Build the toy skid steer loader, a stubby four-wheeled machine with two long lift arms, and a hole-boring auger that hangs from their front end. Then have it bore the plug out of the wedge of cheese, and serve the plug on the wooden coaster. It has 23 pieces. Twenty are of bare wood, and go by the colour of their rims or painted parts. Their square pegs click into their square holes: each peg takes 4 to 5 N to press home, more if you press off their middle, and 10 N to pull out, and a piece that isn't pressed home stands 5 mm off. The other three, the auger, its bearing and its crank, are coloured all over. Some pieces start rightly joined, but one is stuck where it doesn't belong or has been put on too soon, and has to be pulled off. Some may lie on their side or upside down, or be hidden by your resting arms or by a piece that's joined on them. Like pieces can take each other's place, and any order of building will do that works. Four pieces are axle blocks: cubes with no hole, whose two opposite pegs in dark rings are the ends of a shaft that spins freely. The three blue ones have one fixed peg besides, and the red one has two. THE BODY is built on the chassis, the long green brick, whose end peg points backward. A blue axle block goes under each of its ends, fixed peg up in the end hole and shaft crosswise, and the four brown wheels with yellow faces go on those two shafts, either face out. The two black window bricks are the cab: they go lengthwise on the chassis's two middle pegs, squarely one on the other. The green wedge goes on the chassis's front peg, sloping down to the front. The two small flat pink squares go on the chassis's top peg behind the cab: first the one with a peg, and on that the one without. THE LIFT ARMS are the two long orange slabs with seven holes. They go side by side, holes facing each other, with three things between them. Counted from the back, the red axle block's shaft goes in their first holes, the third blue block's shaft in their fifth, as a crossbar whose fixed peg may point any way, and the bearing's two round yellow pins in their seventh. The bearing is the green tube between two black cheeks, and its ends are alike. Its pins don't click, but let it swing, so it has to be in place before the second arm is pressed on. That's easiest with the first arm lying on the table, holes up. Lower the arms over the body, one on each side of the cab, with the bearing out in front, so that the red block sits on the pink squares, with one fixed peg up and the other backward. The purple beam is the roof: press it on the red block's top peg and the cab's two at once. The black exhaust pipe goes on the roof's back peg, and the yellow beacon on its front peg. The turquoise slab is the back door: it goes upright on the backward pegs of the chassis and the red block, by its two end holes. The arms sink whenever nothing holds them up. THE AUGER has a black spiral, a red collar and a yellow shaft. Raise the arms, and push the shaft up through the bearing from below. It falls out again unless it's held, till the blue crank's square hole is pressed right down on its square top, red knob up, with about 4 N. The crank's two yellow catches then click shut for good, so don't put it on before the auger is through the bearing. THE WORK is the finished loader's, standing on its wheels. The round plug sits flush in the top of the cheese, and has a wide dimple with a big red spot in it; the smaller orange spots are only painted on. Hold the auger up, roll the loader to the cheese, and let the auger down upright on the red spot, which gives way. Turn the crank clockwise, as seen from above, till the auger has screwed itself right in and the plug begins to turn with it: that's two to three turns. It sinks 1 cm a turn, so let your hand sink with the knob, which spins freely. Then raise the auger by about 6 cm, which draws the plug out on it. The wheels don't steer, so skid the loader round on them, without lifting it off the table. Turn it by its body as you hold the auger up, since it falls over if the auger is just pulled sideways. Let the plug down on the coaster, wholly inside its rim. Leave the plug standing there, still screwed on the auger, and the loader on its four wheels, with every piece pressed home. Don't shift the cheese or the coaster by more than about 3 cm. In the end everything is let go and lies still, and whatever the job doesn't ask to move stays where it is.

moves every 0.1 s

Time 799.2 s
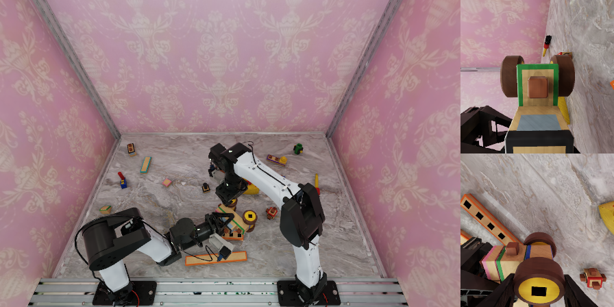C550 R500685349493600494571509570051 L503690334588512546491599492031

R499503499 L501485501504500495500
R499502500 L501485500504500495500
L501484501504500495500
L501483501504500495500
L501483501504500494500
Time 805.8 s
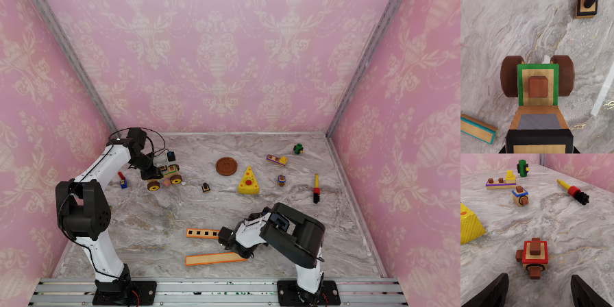C550 R538709341558538572579495439069 L427691384529594520531511406031

R497478511511498496500 L500508471485499499490
R497479511510498496500 L501505475488500499490
R499483508509498496500 L501503480490500499490
R501487506507498497500 L502502484493500499490
R500491504505499498500 L502501488495500499490
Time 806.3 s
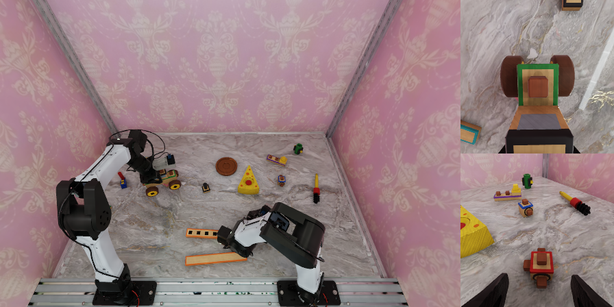C550 R537704344557531576580497441069 L426693378528595512532502405031

R500494503503499499500 L502500493497500499490
R500497501 L502500495
L502500497
L502499499
hold
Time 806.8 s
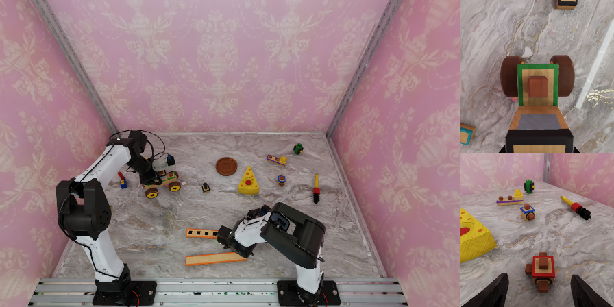C550 R537703344557529577581498441069 L427693377529595510532500405031

hold
hold
R501502499
R501502499
hold
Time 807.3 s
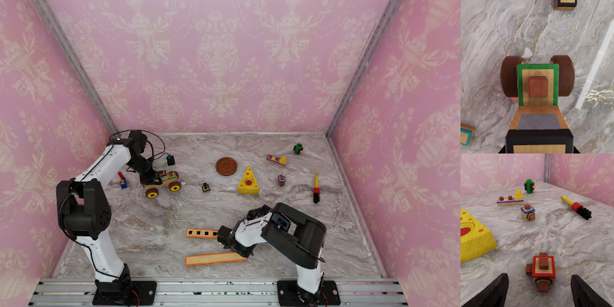C550 R537703344557529577581498441069 L427693377529595510532500405031

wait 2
R505508506
R508513511
R507513511
R503511513
R499509514502499503500
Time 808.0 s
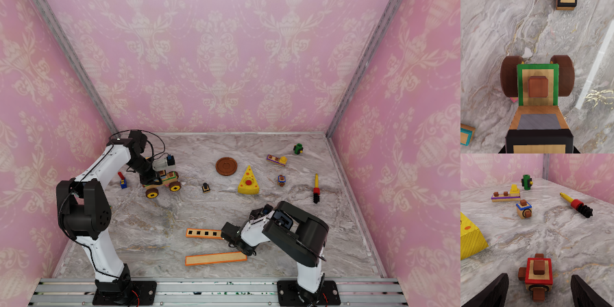C550 R541707346557530576581496441069 L427693377529595510532500405031

R501509513
R501507512
R498505511502499502500
R499505510
R500506510
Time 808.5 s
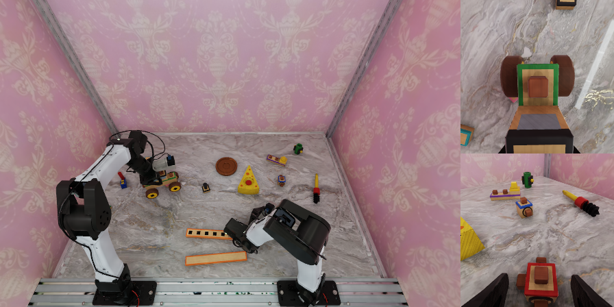C550 R542710349556530577581497442069 L427693377529595509532499405031

R501507510
R500506508
R499505506
R498505504
R500505503
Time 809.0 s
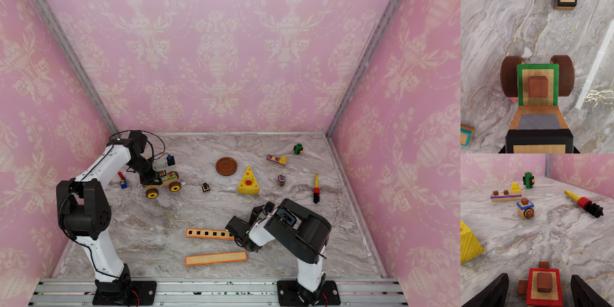C550 R542710351556529578582498442069 L427693377529595510532500405031

R500505502
R501505502
R501505501
R500504501
hold
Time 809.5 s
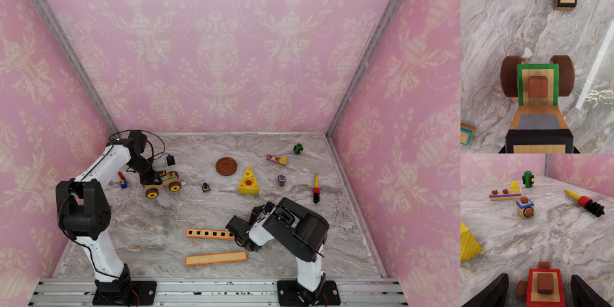C550 R543712352556529577581498442069 L427693377529595510532500405031

hold
hold
hold
R500500500500501501463
R499500500500501501463
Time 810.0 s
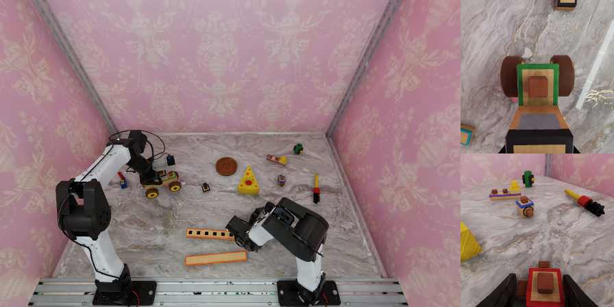C550 R543712351556529577581498442046 L427693377529595510532500405031

R500500500500500500481
R499500500500500501491
R499500500500500501491
R499500500500500500491
hold
hold
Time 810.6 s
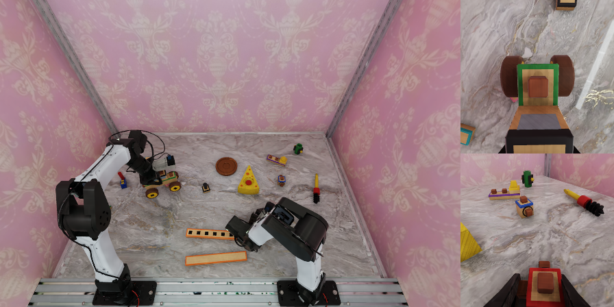C550 R543712351557529577581498441042 L427693377529595510532500405031

R499487500
R499475500
R488471498495498503490
R478472496490497506490
R468480492483495507490
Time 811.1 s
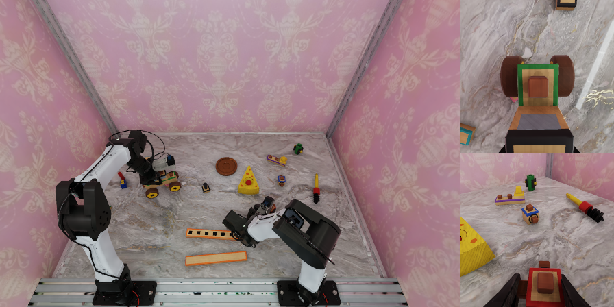C550 R538704353555535576582499442042 L427693377529595510532500405031

R465489486478493506490
R466494481475493505490
R467495480474493506490
R465495480474493507490
R464497480474493507490
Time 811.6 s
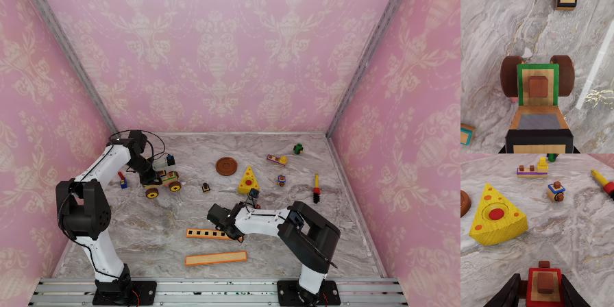C550 R522700350543559568586494450042 L427693377529595510532500405031

R463499479474492506490
R462501479473492505490
R462505478472491504490
R462505478472490504490
R462504477472490505490
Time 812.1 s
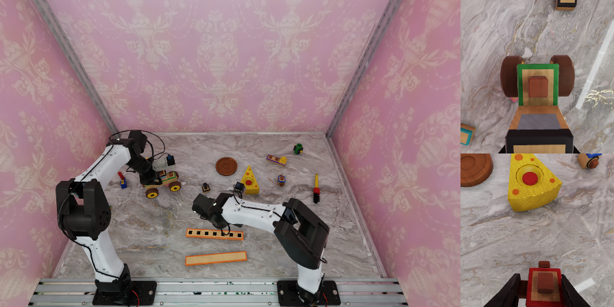C550 R506699346531580551591492459042 L427693377529595510532500405031

R461504477472489505490
R460504477473489506490
R460504476473489506490
R460504475473489506490
R459504474472489506490
